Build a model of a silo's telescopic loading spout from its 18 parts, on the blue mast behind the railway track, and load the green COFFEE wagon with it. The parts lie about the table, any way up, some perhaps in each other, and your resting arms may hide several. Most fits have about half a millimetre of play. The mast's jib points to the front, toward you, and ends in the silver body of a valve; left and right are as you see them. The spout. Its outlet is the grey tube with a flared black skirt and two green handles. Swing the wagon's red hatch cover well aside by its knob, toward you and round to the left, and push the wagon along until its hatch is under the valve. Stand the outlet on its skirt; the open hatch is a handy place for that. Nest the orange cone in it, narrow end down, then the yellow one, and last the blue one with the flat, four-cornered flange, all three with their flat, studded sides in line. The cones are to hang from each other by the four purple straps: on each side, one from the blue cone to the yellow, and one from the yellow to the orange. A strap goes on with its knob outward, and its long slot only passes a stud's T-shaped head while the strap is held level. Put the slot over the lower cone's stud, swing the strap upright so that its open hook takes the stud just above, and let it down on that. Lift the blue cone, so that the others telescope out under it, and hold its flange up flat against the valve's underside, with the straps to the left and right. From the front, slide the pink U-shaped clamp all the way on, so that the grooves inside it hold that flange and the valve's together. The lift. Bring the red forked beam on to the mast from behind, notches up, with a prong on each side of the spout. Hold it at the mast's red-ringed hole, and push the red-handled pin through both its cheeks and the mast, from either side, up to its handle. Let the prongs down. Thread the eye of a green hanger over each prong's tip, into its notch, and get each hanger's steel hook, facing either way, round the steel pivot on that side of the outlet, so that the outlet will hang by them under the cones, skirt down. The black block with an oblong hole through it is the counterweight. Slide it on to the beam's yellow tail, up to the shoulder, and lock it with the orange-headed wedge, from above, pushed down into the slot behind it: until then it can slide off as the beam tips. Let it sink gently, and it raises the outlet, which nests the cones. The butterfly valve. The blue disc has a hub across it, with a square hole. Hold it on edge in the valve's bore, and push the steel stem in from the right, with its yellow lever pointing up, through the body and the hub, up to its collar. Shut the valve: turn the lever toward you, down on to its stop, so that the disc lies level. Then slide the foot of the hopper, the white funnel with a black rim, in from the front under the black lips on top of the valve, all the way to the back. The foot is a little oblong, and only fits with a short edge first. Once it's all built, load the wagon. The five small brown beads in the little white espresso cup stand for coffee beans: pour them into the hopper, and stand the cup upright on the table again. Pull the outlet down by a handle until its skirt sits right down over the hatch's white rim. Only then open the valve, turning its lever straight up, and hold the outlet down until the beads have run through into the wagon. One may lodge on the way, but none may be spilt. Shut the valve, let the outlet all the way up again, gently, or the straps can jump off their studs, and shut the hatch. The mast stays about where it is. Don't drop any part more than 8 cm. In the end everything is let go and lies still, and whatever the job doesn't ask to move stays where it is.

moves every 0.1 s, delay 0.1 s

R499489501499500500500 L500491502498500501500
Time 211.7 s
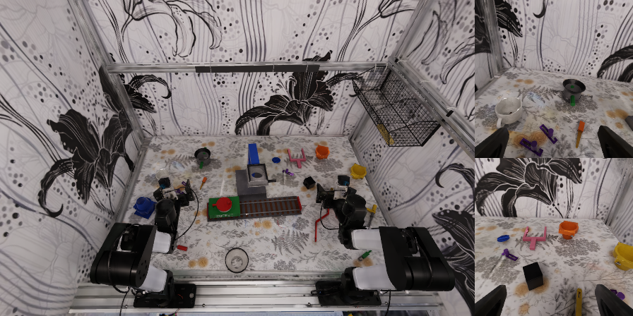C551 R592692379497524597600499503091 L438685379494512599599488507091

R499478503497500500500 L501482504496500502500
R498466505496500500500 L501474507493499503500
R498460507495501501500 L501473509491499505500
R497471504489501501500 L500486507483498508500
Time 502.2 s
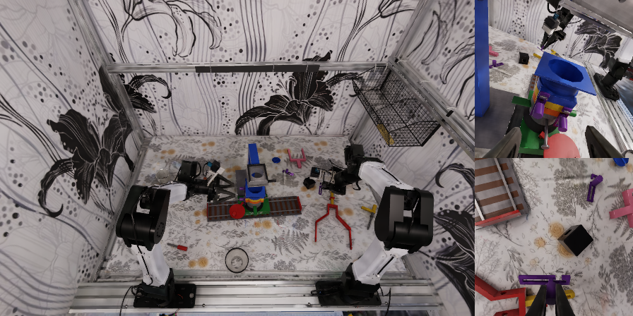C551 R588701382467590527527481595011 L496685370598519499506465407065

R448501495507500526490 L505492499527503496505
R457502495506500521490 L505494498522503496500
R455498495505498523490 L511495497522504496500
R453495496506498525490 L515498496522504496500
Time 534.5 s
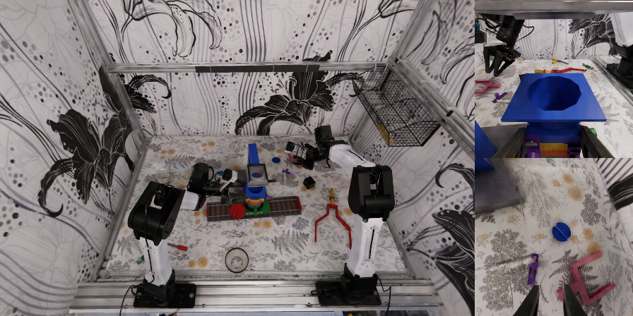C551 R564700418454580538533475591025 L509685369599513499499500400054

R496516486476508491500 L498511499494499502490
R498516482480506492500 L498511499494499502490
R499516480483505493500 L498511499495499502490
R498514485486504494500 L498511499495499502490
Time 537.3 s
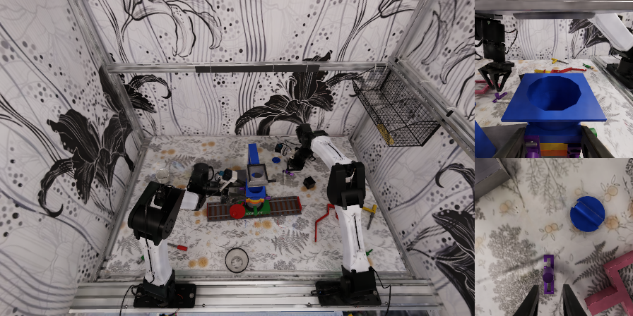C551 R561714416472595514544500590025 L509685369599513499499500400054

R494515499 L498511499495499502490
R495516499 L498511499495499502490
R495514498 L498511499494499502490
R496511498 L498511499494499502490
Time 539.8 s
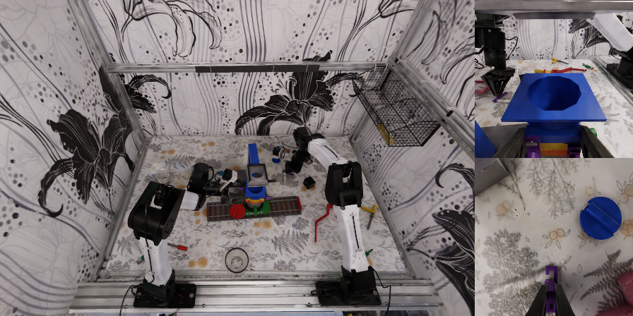C551 R559718416472595512543502590011 L509685369599513499499500400054

R501463502 L498511499495499502490
R502477499 L498511499495499502490
R503492495 L498511499494499502490
R503495496 L498511499494499502490
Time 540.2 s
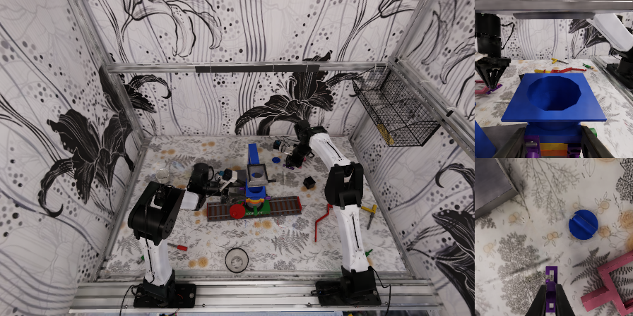C551 R558709417471595513543500590011 L509685369599513499499500400054

R502494499 L498511499495499502490
R502494501 L498511499495499502490
R502494501 L498511499495499502490
R502494502 L498511499494499502490
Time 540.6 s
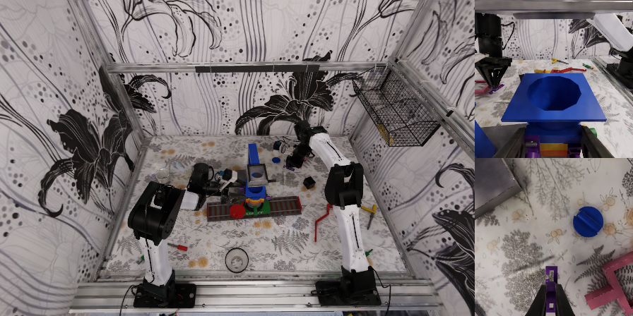C551 R558709416472595512543502590011 L509685369599513499499500400054

R502494502 L499511499495499502490
R501494502 L499511499494499502490
R501494502 L498511499494499502490
R501494502 L498511499495499502490
R501494502 L498511499495499502490
R501494502 L498511499494499502490
R516493501500502500490 L498511499494499502490
R531492500499503500490 L498511499495499502490
R538492499498504500490 L498511499495499502490
R545493499 L498511499495499502490
R544494497 L498511499494499502490
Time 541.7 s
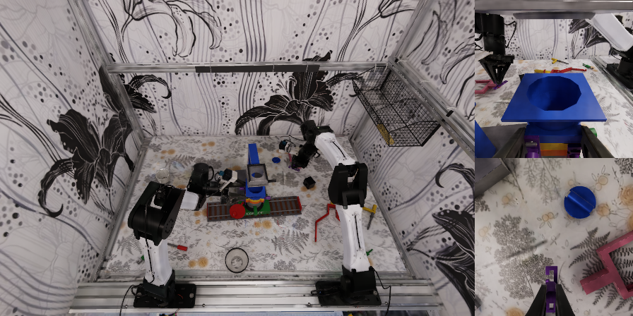C551 R567709416473596510547504588011 L509685369599513499499500400054

R540495495 L498511499494499502490
R540497491501496501490 L498511499495499502490
R540498489501495501490 L498511499495499502490
R541499489502494500490 L498511499495499502490
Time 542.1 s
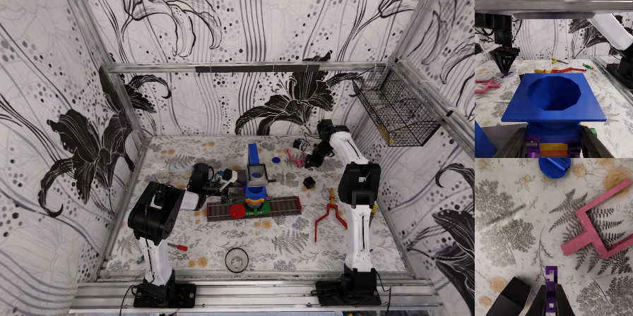C551 R582708415473595512549503587011 L509685369599513499499500400054

R536506491502493500490 L498511499494499502490
R528511492503492500490 L498511499494499502490
R520515494502492500490 L498511499495499502490
R513513495502493500490 L498511499495499502490
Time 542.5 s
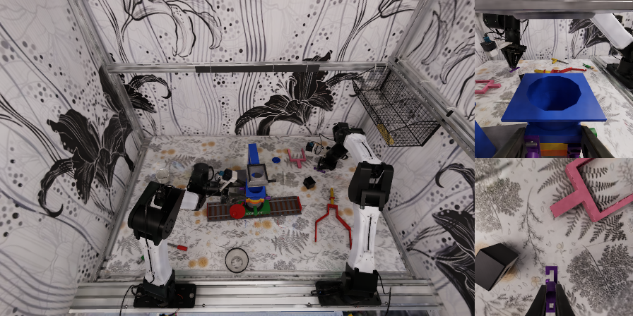C551 R595710412473596512548503588011 L509685369599513499499500400054

R506512499503494501490 L498511499494499502490
R501514499502495501490 L498511499494499502490
R498513499501496501490 L498511499494499502490
R498511500501497501490 L498511499495499502490
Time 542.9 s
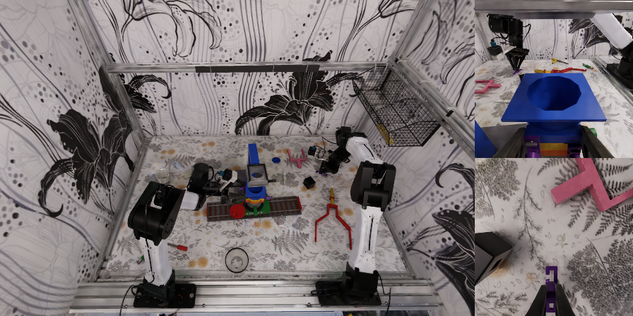C551 R597713411472595511544502590011 L509685369599513499499500400054

R498512500 L498511499495499502490
R498512498 L498511499494499502490
R498514497 L498511499495499502490
R498515497 L499511499495499502490
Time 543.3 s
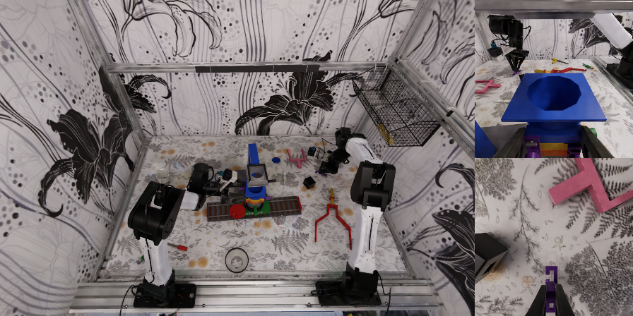C551 R597715412472595513543500590011 L509685369599513499499500400054

R498515497 L499511499495499502490
R498513497 L498511499494499502490
R498511497 L498511499495499502490
R498512495 L498511499495499502490
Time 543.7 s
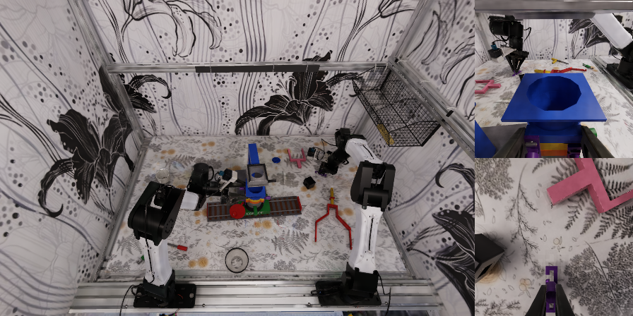C551 R597716413473595514543500590011 L509685369599513499499500400054

R498512495 L498511499495499502490
R498511495 L498511499495499502490
R498509496 L498511499494499502490
R499508497 L498511499495499502490
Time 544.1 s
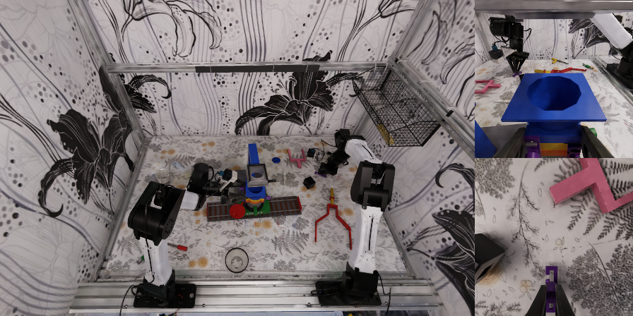C551 R597717412472595513543500591011 L509685369599513499499500400054

R499507497 L498511499495499502490
R499506498 L498511499495499502490
R500505499 L498511499494499502490
R500504499 L498511499494499502490
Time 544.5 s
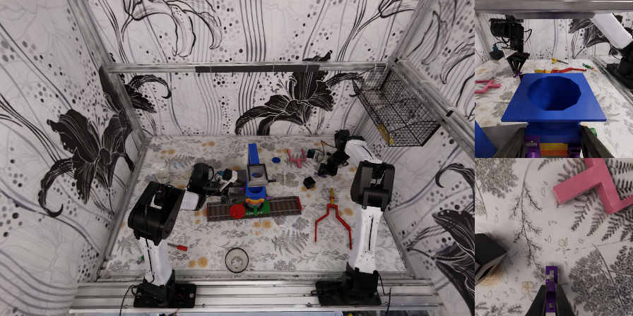C551 R596717411471595512542501591011 L509685369599513499499500400054

R500504499 L498511499495499502490
R500504499 L498511499495499502490
R500503500 L498511499495499502490
L498511499494499502490
L498511499495499502490
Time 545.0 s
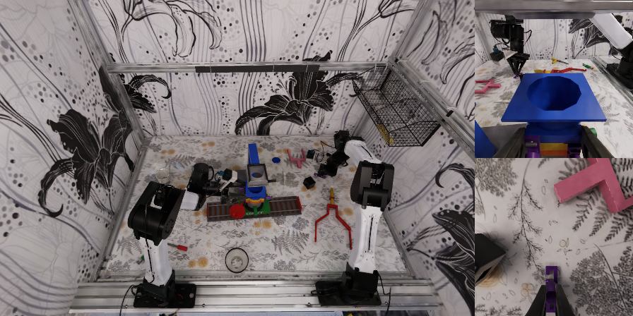C551 R596719411471595512542502591011 L509685369599513499499500400054

L498511499495499502490
L498511499495499502490
R500499500500500500514 L498511499495499502490
R500499500500500500514 L498511499494499502490
R500499500500500500512 L498511499494499502490
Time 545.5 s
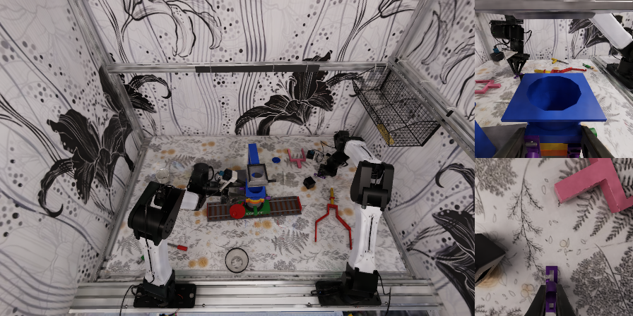C551 R596719411471595511542502591017 L509685369599513499499500400054

L498511499495499502490
L498511499495499502490
L498511499495499502490
R502492499 L498511499494499502490
R504485498 L498511499495499502490
R508473497 L498511499495499502490
R511463496 L498511499495499502490
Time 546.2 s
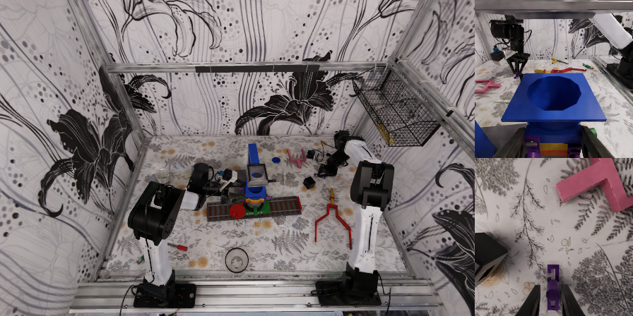C551 R597718411471595511542503591023 L509685369599513499499500400054

R509468496 L498511499495499502490
R505477496 L498511499495499502490
R501484496 L498511499495499502490
R499484498 L498511499494499502490
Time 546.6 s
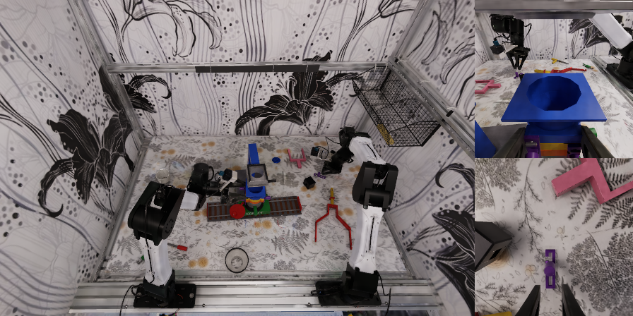C551 R600713410471595510542504590023 L509685369599513499499500400054

R499484500503499499500 L498511499495499502490
R499484501504499499500 L499511499495499502490
R500484502504500499500 L499511499495499502490
R501486502503500499500 L498511499495499502490
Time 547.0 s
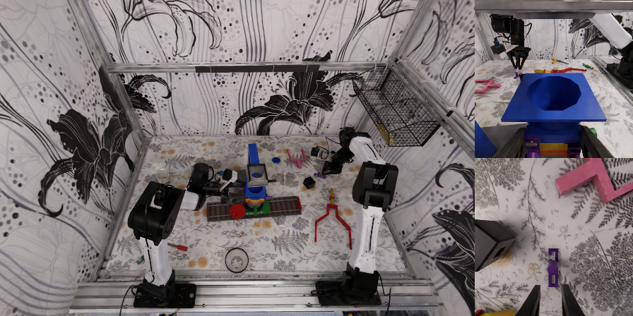C551 R599712410471595509542504591023 L509685369599513499499500400054

R500491501 L498511499495499502490
R500497500 L498511499495499502490
L498511499494499502490
L498511499494499502490
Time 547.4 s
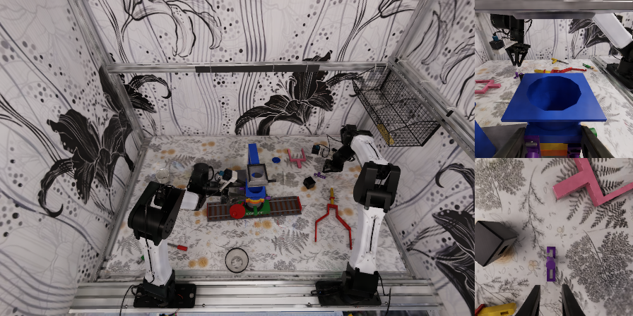C551 R600709410471595512542502591023 L509685369599513499499500400054

L498511499495499502490
R499499500500495495500 L498511499495499502490
R498497501501489490500 L498511499495499502490
R496496502501484486500 L498511499494499502490
R494497502501481485500 L498511499494499502490
R495500501500479484500 L498511499495499502490
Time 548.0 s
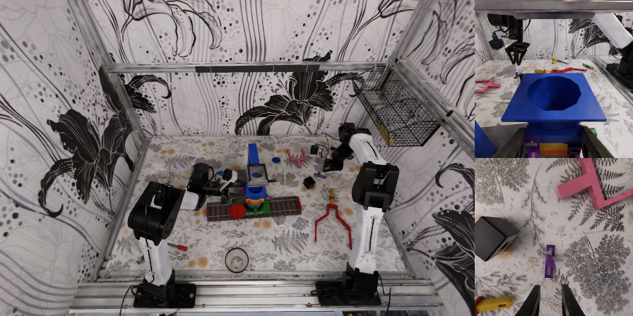C551 R599707411477597511533497594023 L509685369599513499499500400054

R498505498498479484500 L498511499495499502490
R500508498497478484505 L498511499495499502490
R500511497496478485505 L498511499495499502490
R500515497494477485500 L498511499495499502490
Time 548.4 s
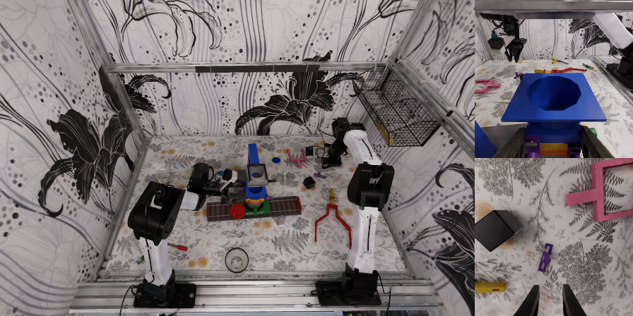C551 R597702412488599512513490599026 L509685369599513499499500400054

R500520496493477486500 L498511499495499502490
R500523495492477486500 L498511499495499502490
R499524494491477486500 L498511499495499502490
R500525496491477486500 L498511499494499502490
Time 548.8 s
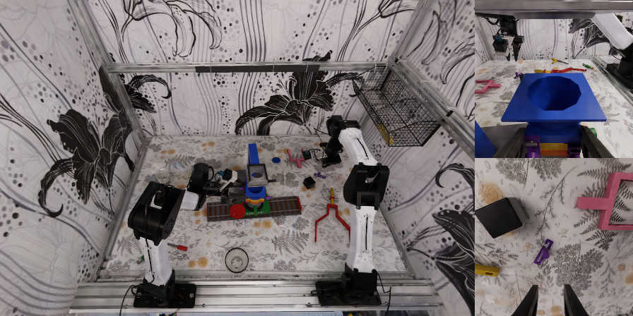C551 R596701412498600509490490599027 L509685369599513499499500400054

R500527497492477486500 L498511499495499502490
R501527496492482489500 L498511499495499502490
R503525496493489492500 L498511499494499502490
R503525496493494495500 L498511499495499502490
